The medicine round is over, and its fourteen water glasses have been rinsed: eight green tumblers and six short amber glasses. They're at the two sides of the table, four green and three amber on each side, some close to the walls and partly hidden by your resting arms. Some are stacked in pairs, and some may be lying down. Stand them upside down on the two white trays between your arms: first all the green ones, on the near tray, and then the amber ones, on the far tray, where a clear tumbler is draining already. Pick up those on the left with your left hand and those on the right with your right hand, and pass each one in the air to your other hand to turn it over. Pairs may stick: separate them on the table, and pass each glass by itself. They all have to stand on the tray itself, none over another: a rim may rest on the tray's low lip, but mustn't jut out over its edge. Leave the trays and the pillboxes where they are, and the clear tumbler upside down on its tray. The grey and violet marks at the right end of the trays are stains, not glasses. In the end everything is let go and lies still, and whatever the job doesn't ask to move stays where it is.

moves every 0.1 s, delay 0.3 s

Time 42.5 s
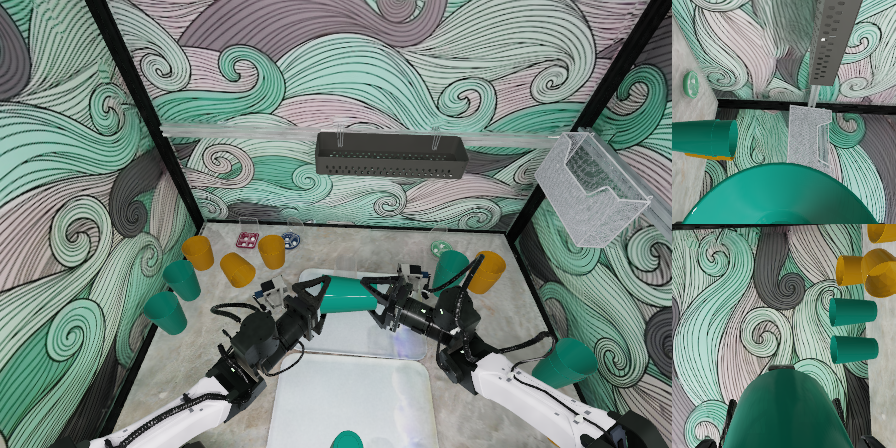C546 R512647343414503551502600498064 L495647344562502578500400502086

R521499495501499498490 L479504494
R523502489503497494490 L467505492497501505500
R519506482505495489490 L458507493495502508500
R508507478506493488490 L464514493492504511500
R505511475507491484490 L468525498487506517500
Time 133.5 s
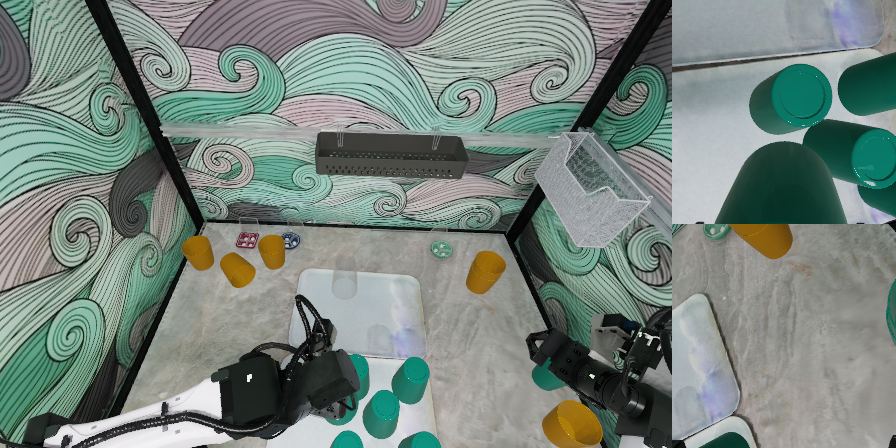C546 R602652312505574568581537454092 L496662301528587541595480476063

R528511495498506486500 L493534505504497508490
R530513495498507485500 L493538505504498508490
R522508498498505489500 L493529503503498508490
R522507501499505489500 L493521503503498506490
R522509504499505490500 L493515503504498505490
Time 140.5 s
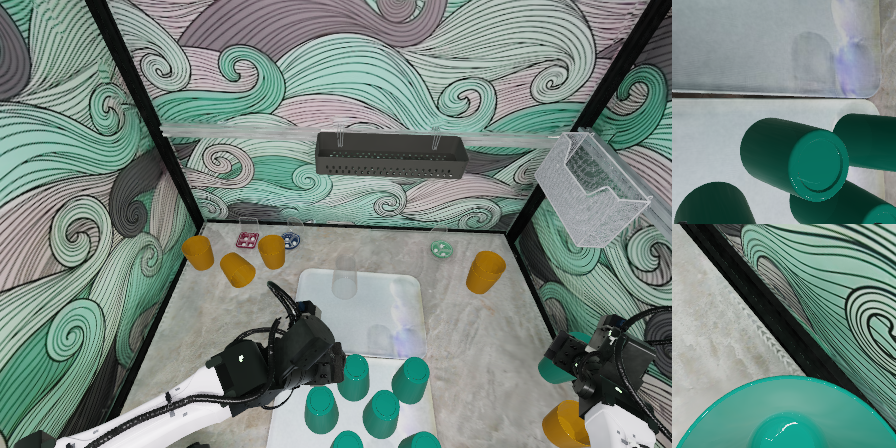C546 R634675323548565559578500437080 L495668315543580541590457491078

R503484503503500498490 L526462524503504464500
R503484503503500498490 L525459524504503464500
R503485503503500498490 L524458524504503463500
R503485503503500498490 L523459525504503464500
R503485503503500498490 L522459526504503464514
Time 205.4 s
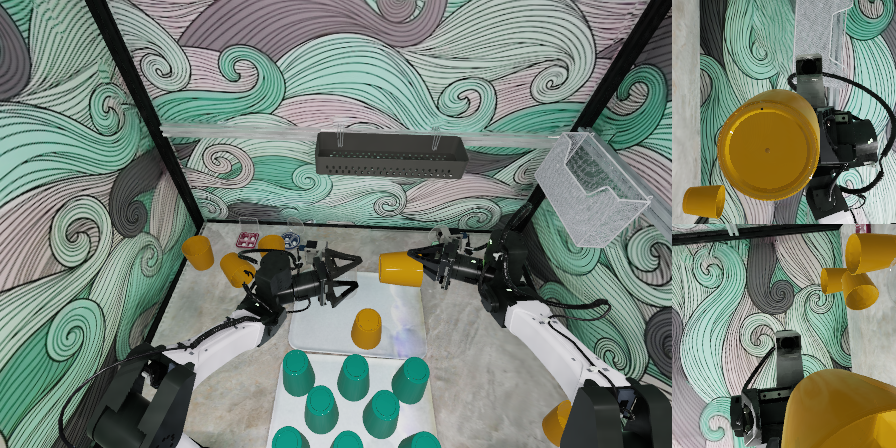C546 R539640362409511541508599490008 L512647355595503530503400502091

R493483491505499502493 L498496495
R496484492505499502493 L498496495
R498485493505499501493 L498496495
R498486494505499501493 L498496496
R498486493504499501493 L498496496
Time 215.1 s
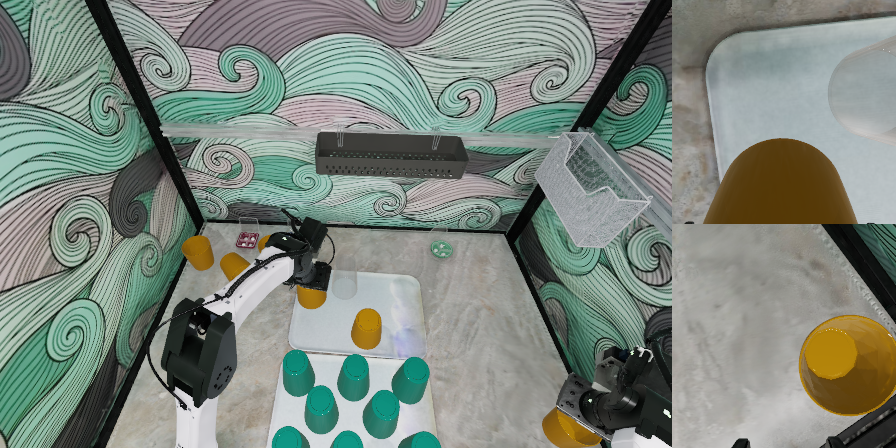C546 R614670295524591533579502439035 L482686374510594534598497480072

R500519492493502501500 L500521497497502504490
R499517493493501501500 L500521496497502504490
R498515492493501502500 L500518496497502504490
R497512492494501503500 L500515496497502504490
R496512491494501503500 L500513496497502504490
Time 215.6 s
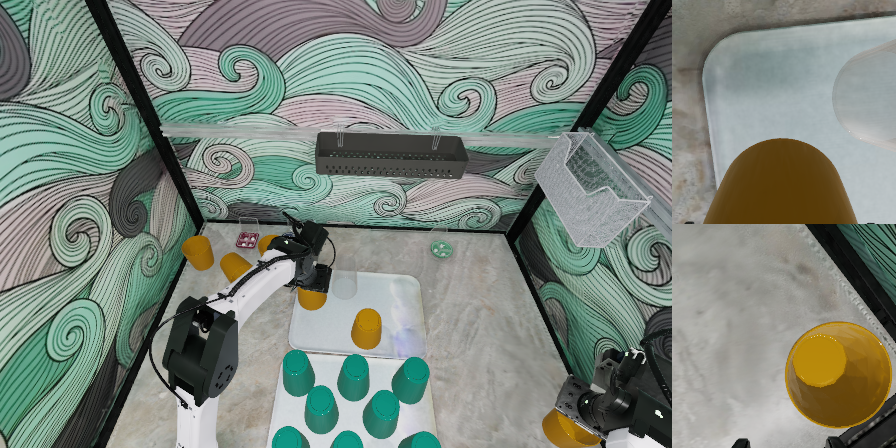C546 R616673295528591531578497438035 L482689374509593535598498480072

R495512491494501504500 L500513496496502504490
R495512491494501504500 L500513495496502504490
R495512491494501504500 L500513495496502504490
R494512491494501505500 L500512495496502504490
R494512491493501505500 L500511495496502504490
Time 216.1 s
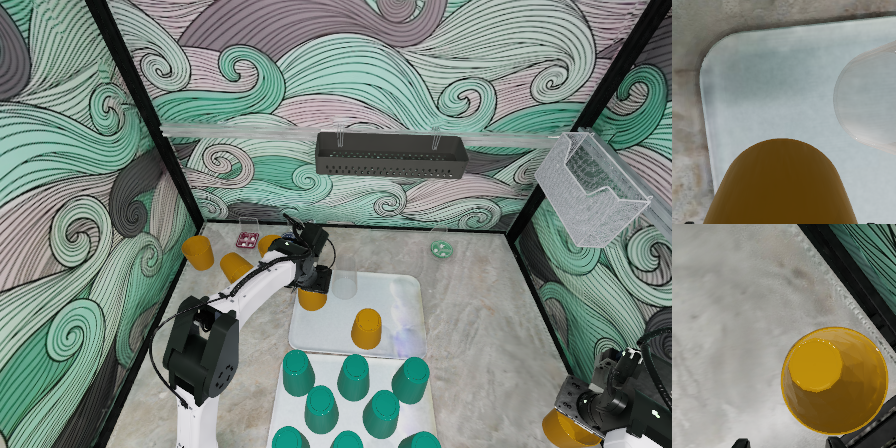C546 R617673295530590531578496438035 L482690375509593535598498480072

R494513490493501505500 L500511495496502504490
R494513490493501505500 L500511495496502504490
R494512490494501505500 L500511495497502504490
R494513491493501505500 L500511495497502504490
R494513491493501505500 L500509495497502504490
R494512490493501505500 L499508496497502503490
R494512490494501505500 L498508496497502503490
R494512490494501505500 L499508496497501503490
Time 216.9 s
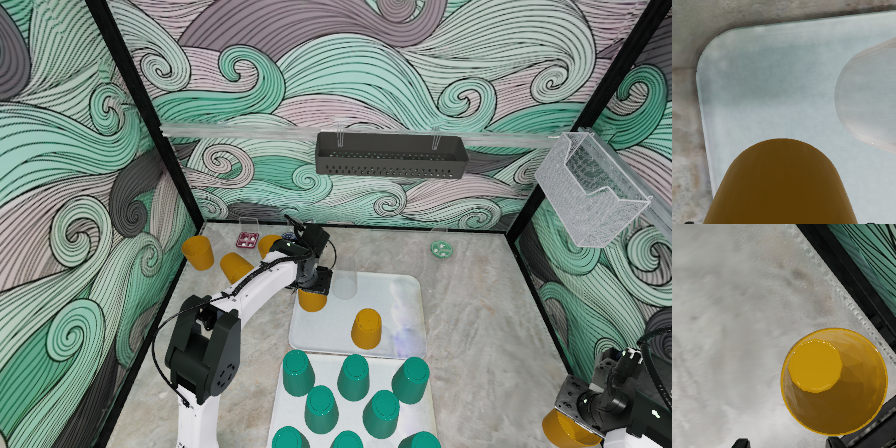C546 R617673295530590531578496437035 L482691375509594534598498480072

R494513490493501505500 L498507496497501503490
R494513490493501505500 L498507496497501503490
R494513490493501505500 L499507496497501503490
R494513490493501505500 L499507496497501503490
R494513490493501505500 L498507496497501503490
R494511491494501504500 L498506496497501503490
R495508492496500503500 L499506496497501503490
R497504495497500502500 L499506496497501503490
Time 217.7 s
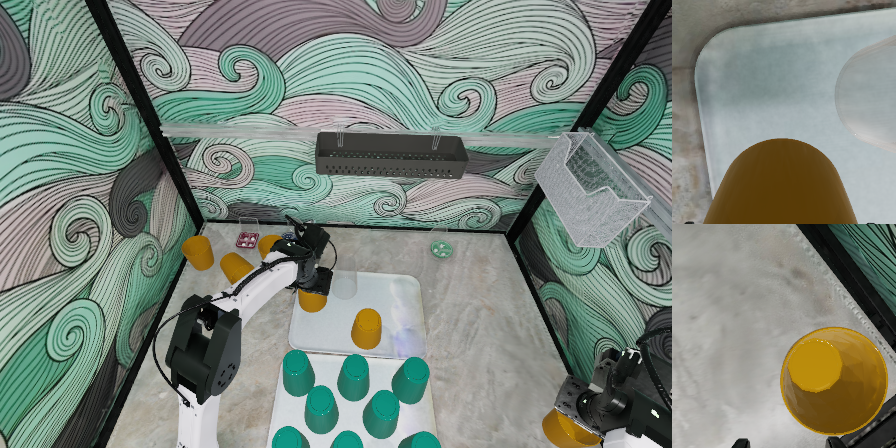C546 R617674295530590531578495437035 L482692375508594534598499479072

R498503497 L499506496497501503490
R498502497 L499505496498501503490
R498502498 L499505496498501503490
R498502498 L499504496498501502490
R498501498 L499504496498501502490
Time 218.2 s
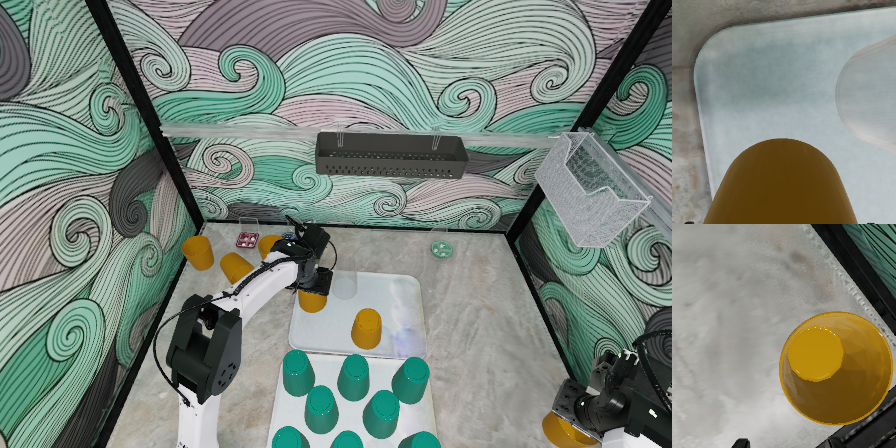C546 R616675293528592528577495437035 L482692374508594534598499479072

R498501498 L499504496498501502490
R501512502 L499508498498501502490
R504523505 L500513498498501502490
R507535510 L501517499498501502490
R511538515 L501519500
R512528516 L501517500
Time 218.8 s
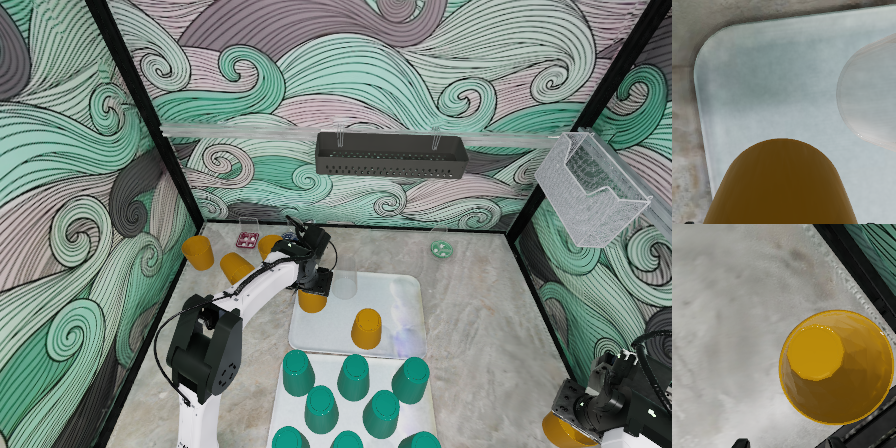C546 R615677293528592527577495437035 L482692374508594534598499479072

R513522517504500497500 L501512499
R513521517504500497500 L501508499
R512521515504500497492 L501506498499501501515
R511522514503500498492 L500506498499501501515
R509512511503500498481 L500506497499501501514
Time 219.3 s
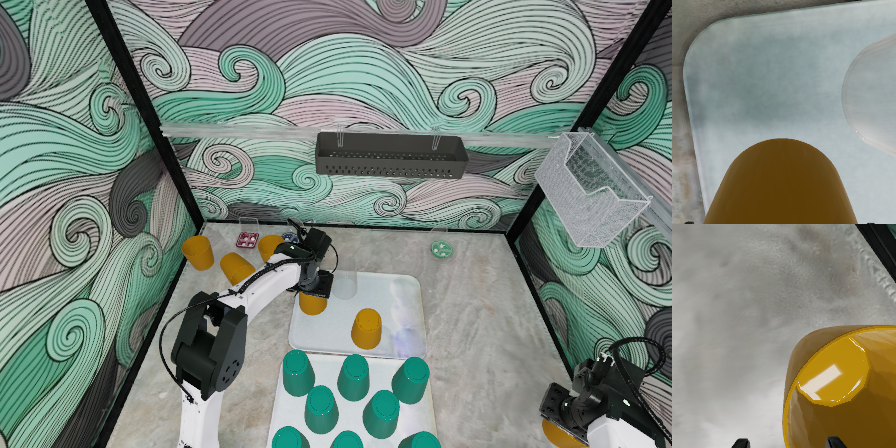C546 R617692296524594523578495437035 L483696375507594533598500479072

R507504509503500498485 L500506497
R505500506503500499487 L499495495
R503500503502500499494 L499485494498501502500
R501500501501500500495 L500470493498501501500
L502456493498500499500
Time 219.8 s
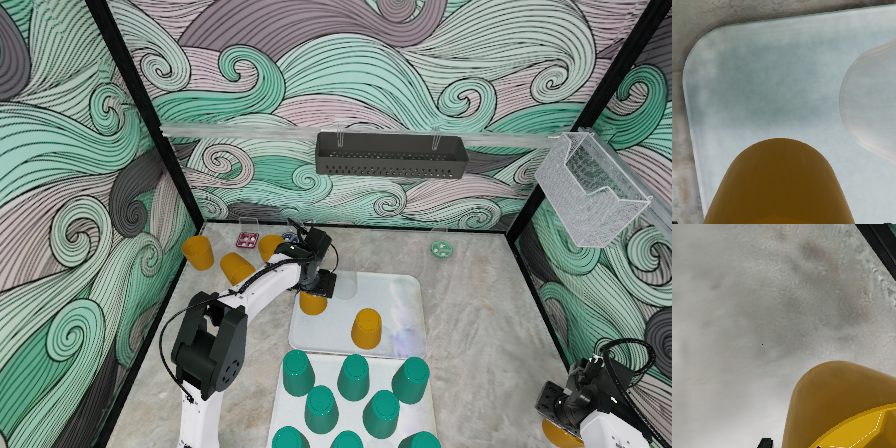C546 R620698299526593525577495437013 L483696376508594534598499479086

R500499501 L502454491498500498500
R498488501501499501492 L505458484497499491500
R497477501501499502492 L509462478496498483500
R489465506502498505493 L511467477496497479500
R484456513504497508493 L513470480497497478500
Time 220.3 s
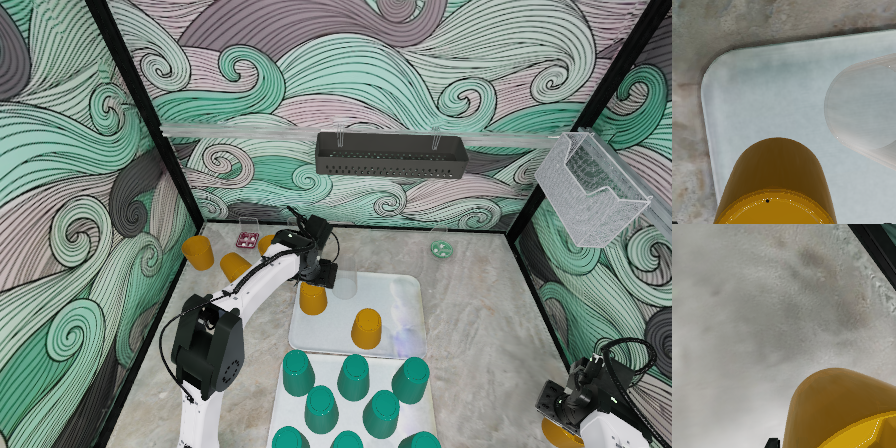C546 R621698299527593525577495437008 L484685377509593535598498479086

R479457515505496510493 L511479483497497479500
R471465516504496515493 L510483487497496479500
R465473517503495519493 L511483489498496478500
R463477518503495520493 L512480491499496479500
R462477521505495520493 L513476491501496478500
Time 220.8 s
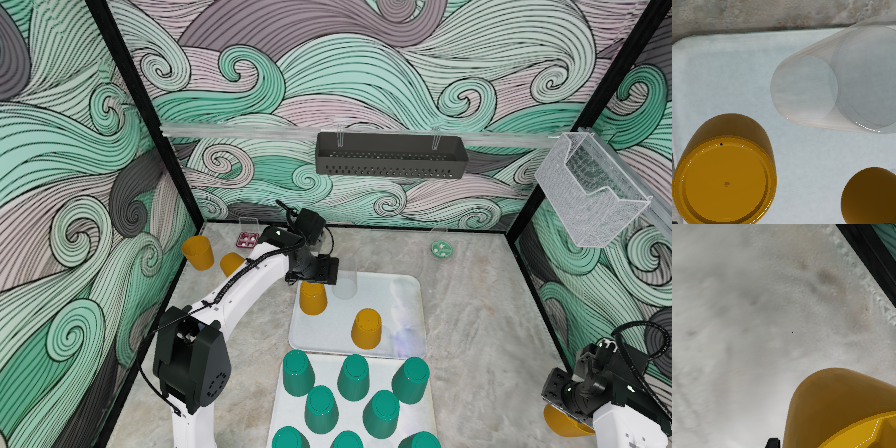C546 R618685303522593529579501439008 L489676370528591531596478481086

R461476524506495521493 L514474492501496477500
R464477523506495520493 L513475493501497478500
R464476524506495521493 L513475494501496477500
R462475525507494521493 L514475494501496477500
R464476524507494520493 L513476493501497478500
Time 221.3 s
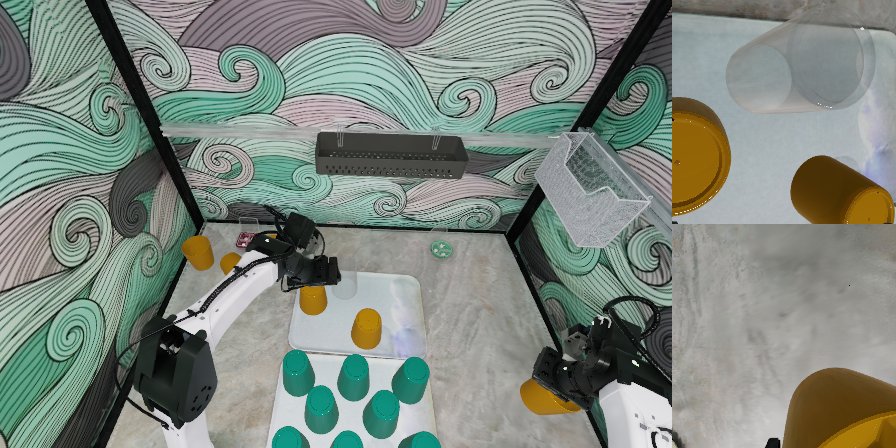C546 R605677312498594535581522446008 L493672366547583530588455487086

R463474525507494521493 L513473494501497477500
R462473526507495522493 L513472494502497476500
R464473525507495520493 L512473494502497478500
R462472526508494521493 L513471494502497478500
R462470527508494522493 L514469495502497477500
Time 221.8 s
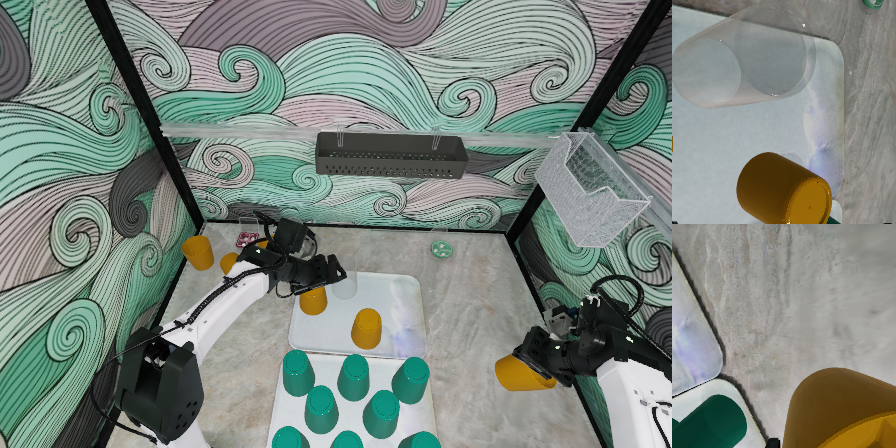C546 R595671320478589540578540452008 L497668364562572531578437492086

R465471527508494521493 L513471494502498478500
R464469529509494521493 L513471493502498477500
R462467530510494522493 L514470493503498476500
R464467528510494521493 L513470493503498478500
R464466529510494522493 L514467493503499477506
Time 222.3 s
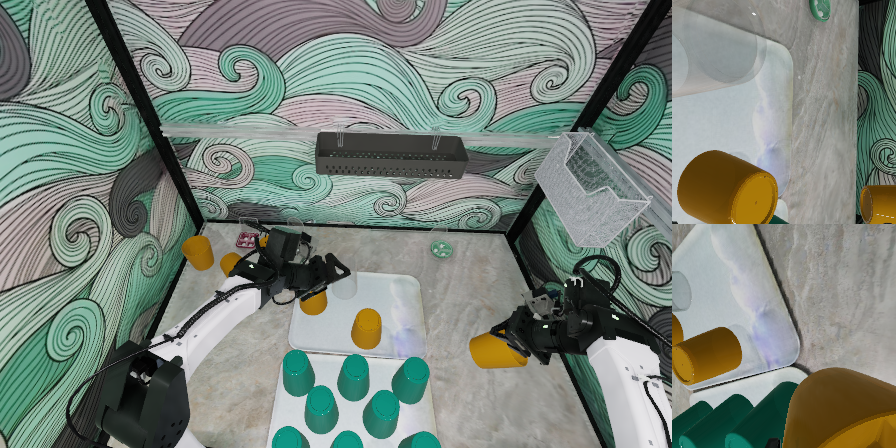C546 R583665330456579543569560459008 L501664361575556534560420498086

R464465530510493523493 L514465493504498476506
R466465529510493522493 L514467492504499477500
R464464530510493522493 L515467490504499477500
R463461530511493523493 L516464490505499476500
R465462528511493522493 L514465490505499478500
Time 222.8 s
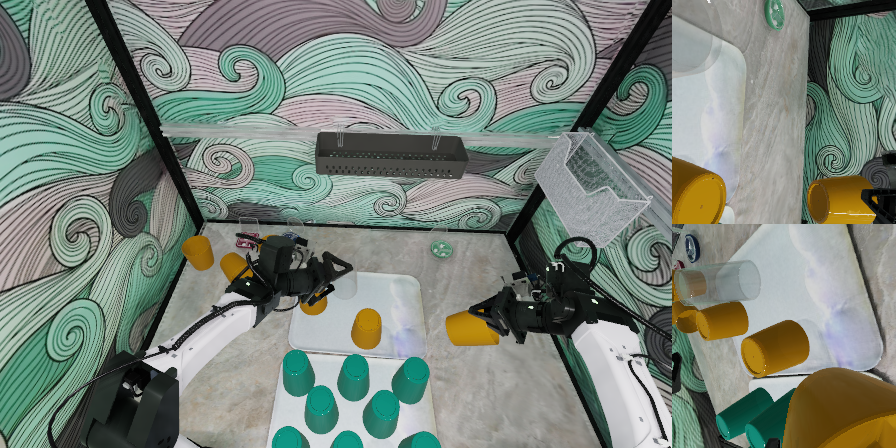C546 R572659339440566544557575467008 L503660359583540538543410503091

R465460529511493522493 L512464490505500478500
R465459529511492523493 L511464492505499479500
R467461527511492522493 L508466492505499481500
R466461527512492522493 L507470492505499484500
R465461526512491522493 L505473493505499486500
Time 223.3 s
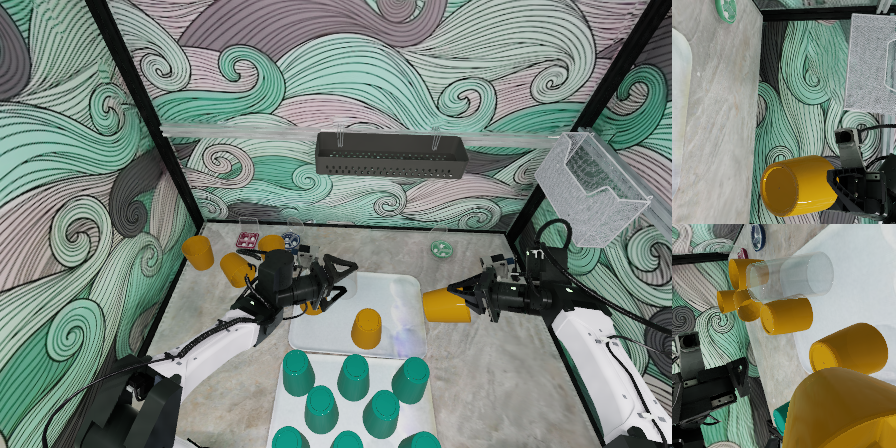C546 R561652349425548545541588475008 L508655357589522541521402505091

R466465523511491521493 L503476494504499488500
R466469517509492519493 L501481495504499491500
R469471511509493516493 L500484496504500494500
R472472507509493513493 L500488496503500496500
R477474506509494511493 L500490495503500497500
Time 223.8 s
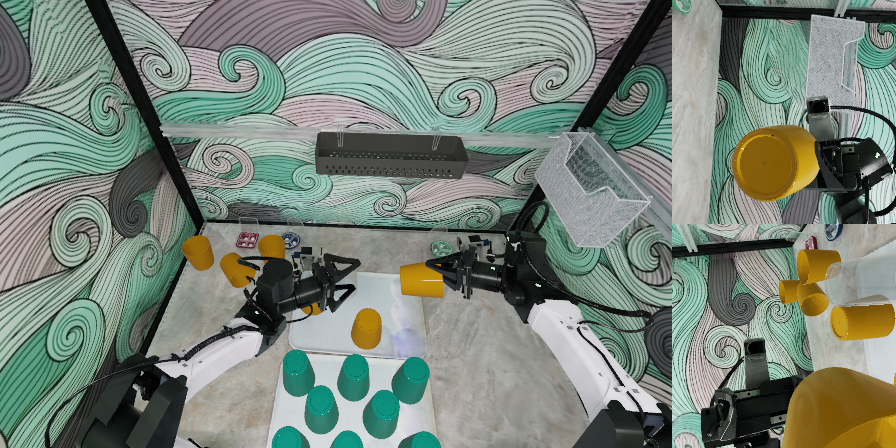C546 R549644359414526544521596484008 L511650355590508542506400505091

R482479505508495509493 L500492495503500498500
R488484502507496506493 L500492495503501498500
R490487500506497504493 L500492495502501498500
R491489498506497503493 L500492495502501498500
R490492497505497503493 L500492495502501498500
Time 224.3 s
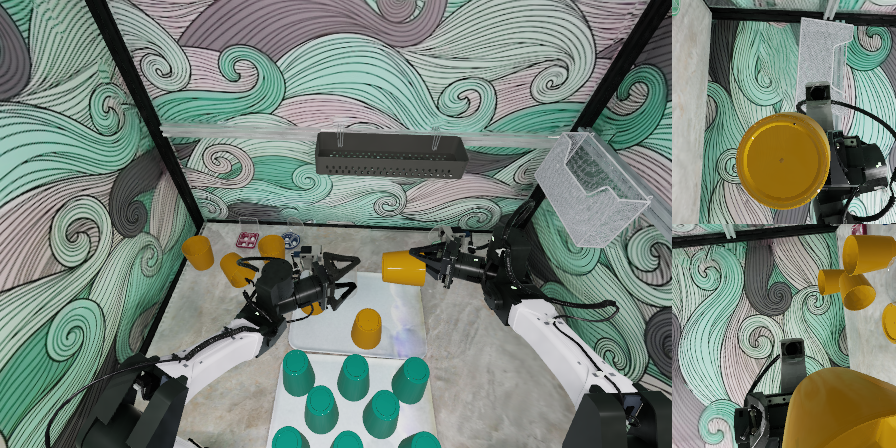C546 R540639362410513541509599489008 L511649355590505543503400504091

R489493497505498502493 L500492495503501498500
R490493498505499502493 L500492495503501498500
R491492499506499501493 L500493495503501498500
R494492500506500501493 L500494495
R497491500506500501493 L500494496
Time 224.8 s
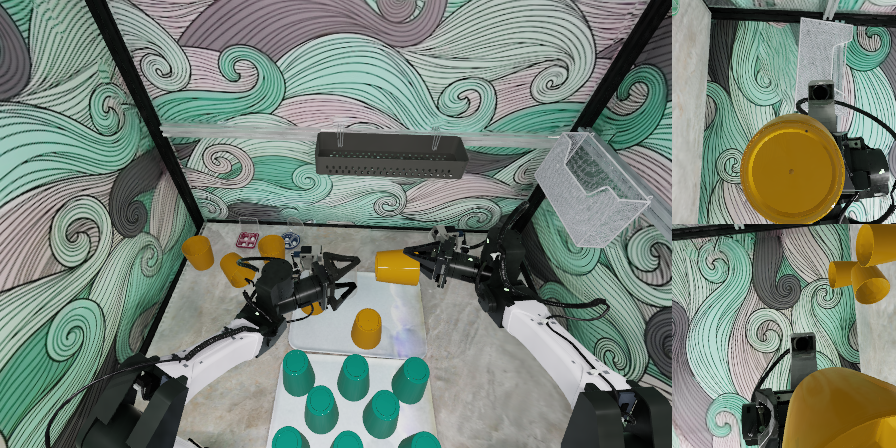C546 R536637362409510539506599490008 L511648355590505543503400504091

R499492501506500501493 L500494496
R499492500506499501493 L500494496
R499492500506499501493 L500494496
R499492500506499501493 L500494496
R499493500505499500493 L500495496
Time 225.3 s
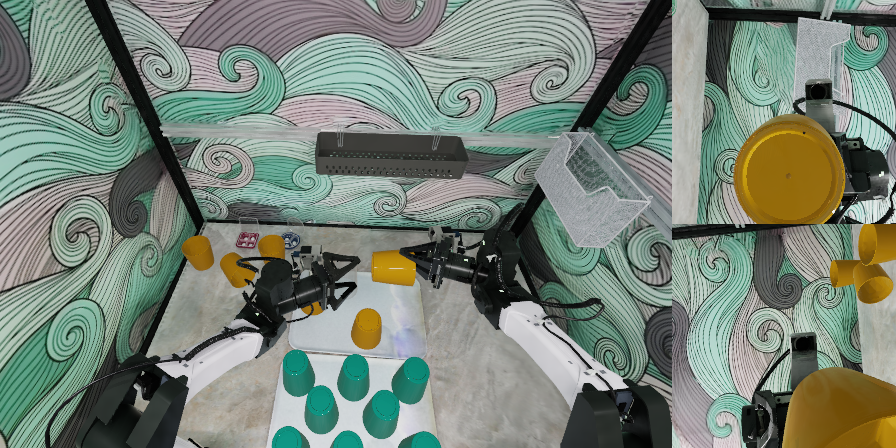C546 R534637362409509539505599490008 L511648355590504543503400503091

R499493500505499500493 L500495497
R499493500505499500493 L500497498
R499493500505499500493 L500498499
R499493500505499500493
R499493500505499500493
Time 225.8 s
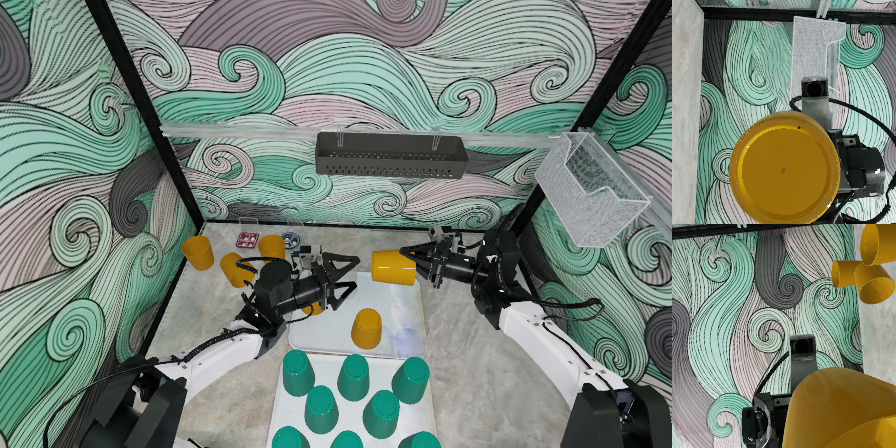C546 R534637362409509540505599490008 L511647355590502543502400502091

R499493500505499500493
R499493500505499500493
R499493500504499500493
R499494500504499501493
R499495500
R499495500
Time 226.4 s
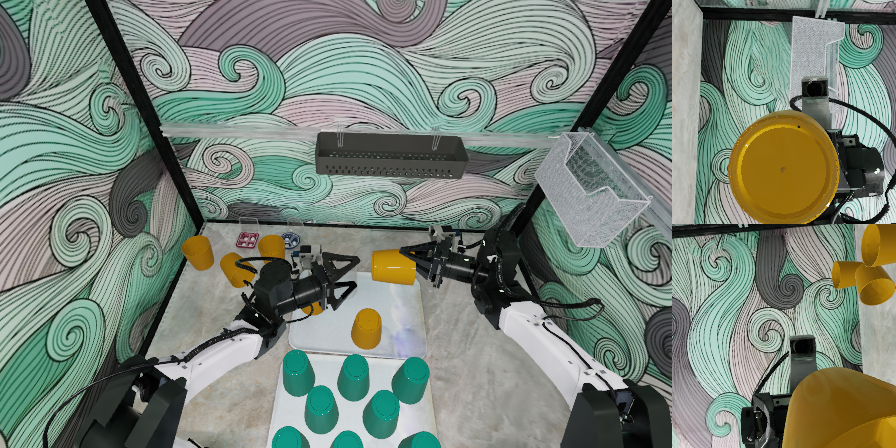C546 R534637362409508540505600492008 L511647355590502543501400502091

R499498499
hold
hold
hold
hold
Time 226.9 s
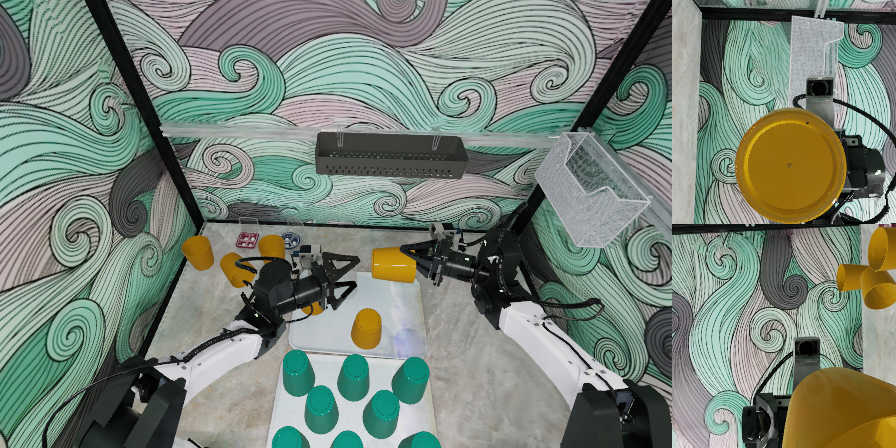C546 R534635362409506540505600496008 L511647354590502543501400502091

R495504498499501502493
R491507498499502503493
R482509494499503504493
R477508491499504503493
R474502489500504503493
R474497488501505502493
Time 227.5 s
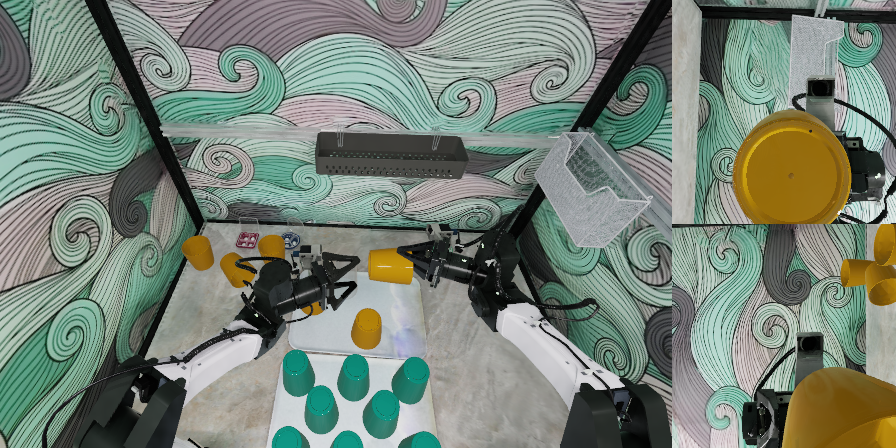C546 R532636360408505538504600496008 L511647354590502543501400502091

R480493489502505502493
R485491490502505501493
R495492496501505501493 L500499500500500500460
R501493500501506501493 L500500500500500500460
R505497502500505500493 L500496500501500500460
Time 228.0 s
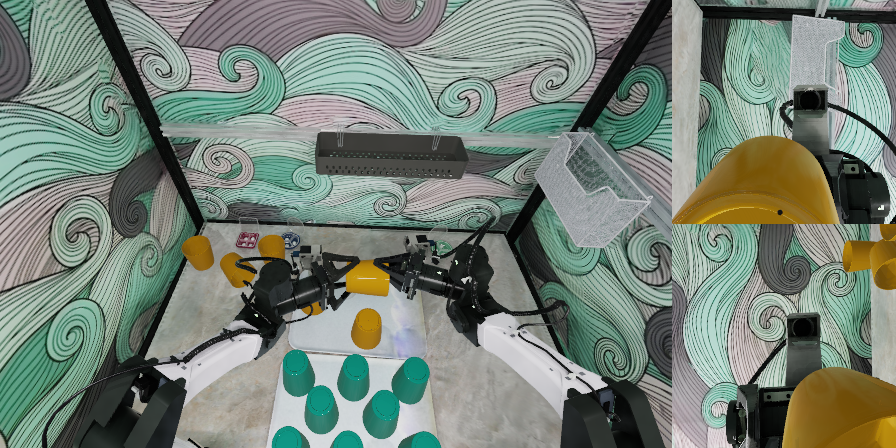C546 R519639355407504537502600495008 L511647354590502543501400502091

R505499502499505500493 L500497500501500500460
R505499502499505500493 L500497500501500500460
R505499502499505500493 L500497500501500500460
R505499502499505500529 L500497500
R506499502499505500529 L500497500
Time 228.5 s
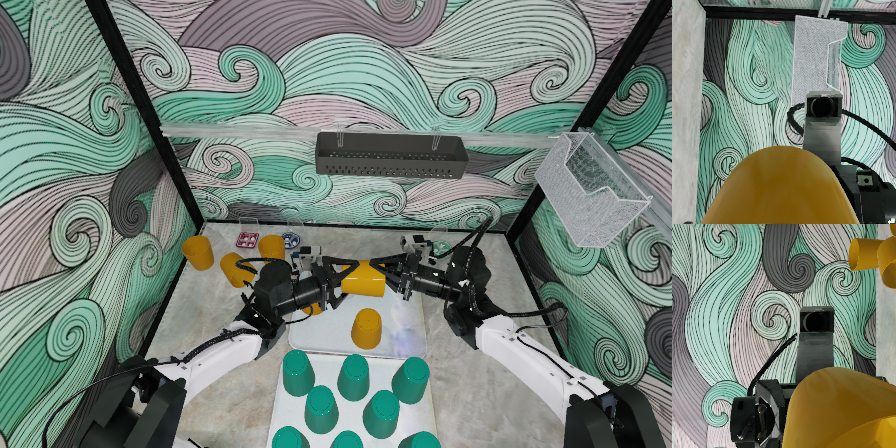C546 R517638354407503537502600497008 L511648354590503543502400503073

R505499503499504500522 L500497500
R504502501 L500497500
R512505500 L489498499501500501490
R521506498 L478499498501501503490
R532507494498500500500 L477504497503502509490
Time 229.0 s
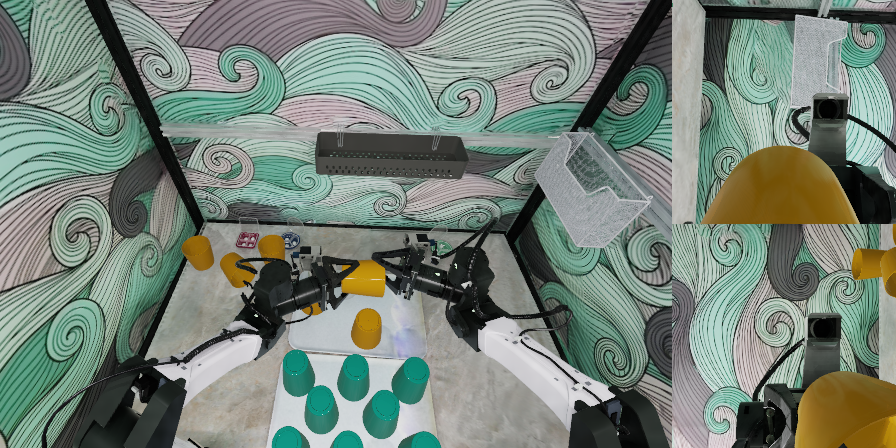C546 R518636354409502541501600498035 L511647354590503543502400503073

R542507493498501500500 L480511499504503515490
R535506492 L489515499502504515490
R534508490499499500500 L494516499502505516490
R534512489499499500500 L493512500504505517490
R537516489499500500500 L492509500505505517490
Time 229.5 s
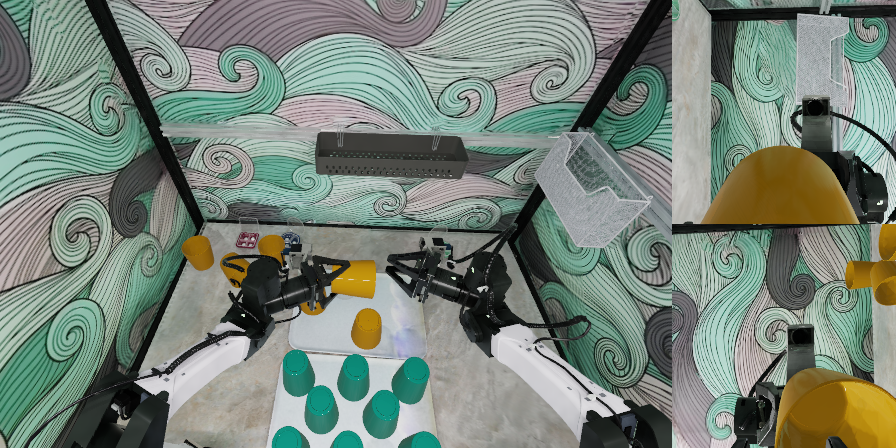C546 R528637354411502545501600497035 L505647353591507541509400499073

R539516490500502500540 L491509499507506520490
R538516489501502501540 L491512498507506523490
R526511490501500501538 L492511499505505518490
R519508492501499500518 L490514499505505520490
R515506492501498500510 L489517499505505523490
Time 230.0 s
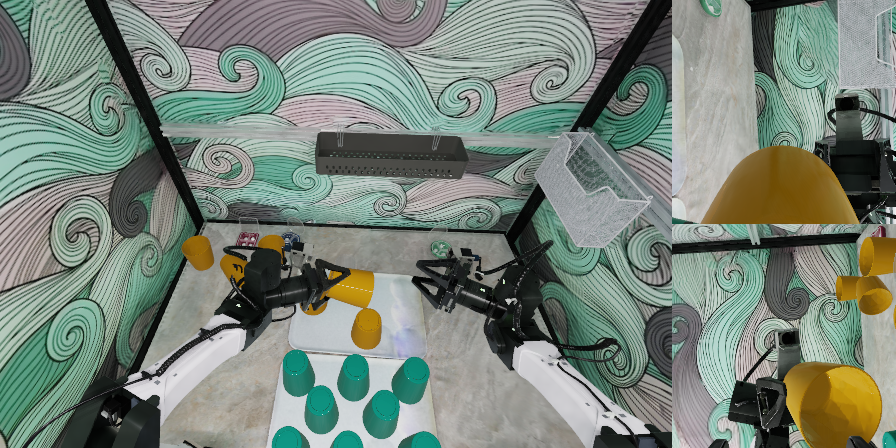C546 R543642351414502550500600496064 L504651352590524536528404492073

R512506493 L487517500506505526490
R508506494 L487520500506506528490
R503504496 L488527499505506529490
R501504496 L487533499503506531490
R501504496 L488535498503507531490
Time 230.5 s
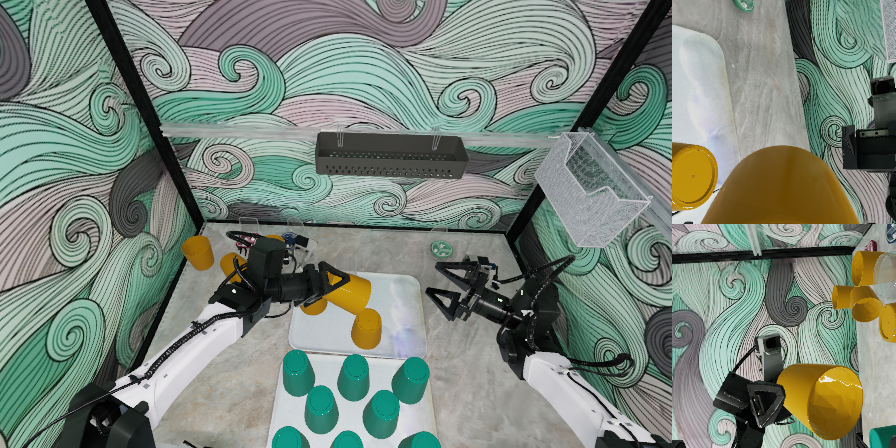C546 R551644349415501553500600498092 L501652351584543533551417477073

R502504497 L488532497503507531490
R502505497 L487530497504507531490
R502505497 L486528497504507531490
R502505497 L486528498504506531490
R502505497 L485529499504506531490
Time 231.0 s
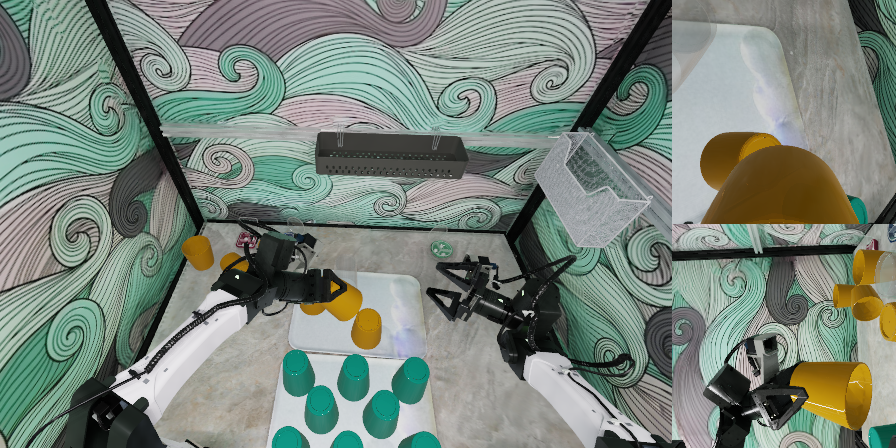C546 R551644349415500552500600499092 L498658350571563533571438466073

R502505497 L486533501504506531490
R502504498 L486536503504506531490
R501503499 L489545506504505530490
R500502499 L491550509504505528490
R500502500 L492547510503503523490
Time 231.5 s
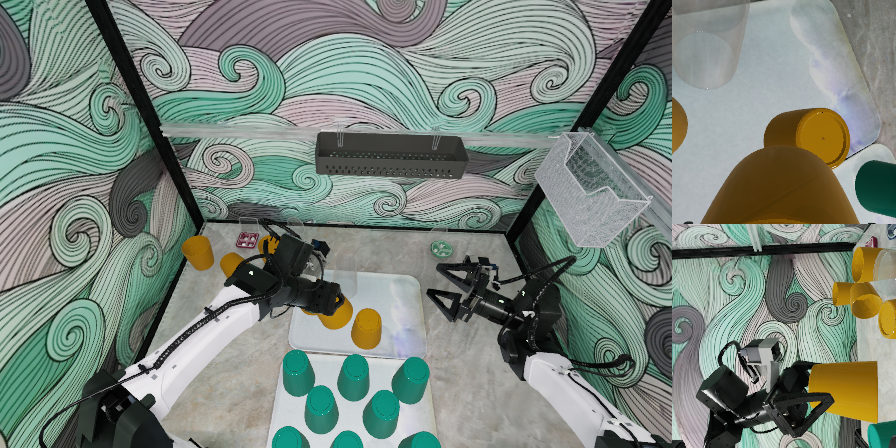C546 R551645348414501551500600498092 L495666348548581535583471453073

R500502500 L493548510501502518490
L494544510501501513490
L496539510501500510490
L498535508501500508490
L499530508500500507490
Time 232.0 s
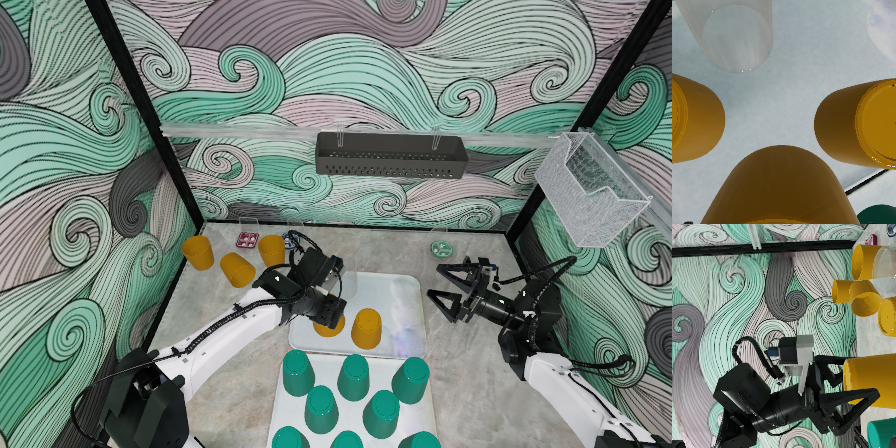C546 R551645348414501551500600498092 L494678350531587537584492447073

R500502500 L499524506500500505490
L497523505499500505490
L497523502499500504490
L496524501498499505490
L496526501497499505490
